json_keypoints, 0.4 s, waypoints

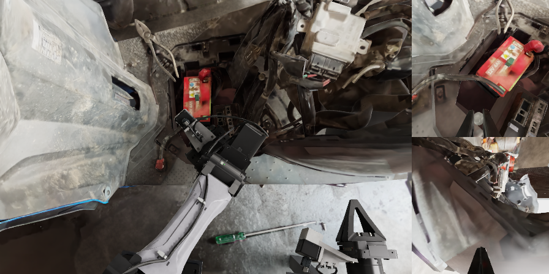R 221 -174 215, 97 10 -20, 21 -7 98, 0. L 352 146 80, 50 46 -73, 73 -68 7, 11. Camera 229 69 785, 17 8 -98, 11 -99 -6
{"right": {"points": [104.5, -187.0, 239.1, 219.2, -173.7, 205.0, 223.4, -175.1, 224.5]}, "left": {"points": [292.1, 90.4, 168.5, 363.1, 135.3, 81.4, 340.1, 156.6, 79.3]}}

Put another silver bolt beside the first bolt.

{"right": {"points": [104.4, -186.9, 239.0, 219.2, -173.7, 205.1, 223.4, -175.1, 224.6]}, "left": {"points": [194.2, 54.8, 167.0, 280.9, 75.2, 85.5, 265.4, 97.3, 79.2]}}
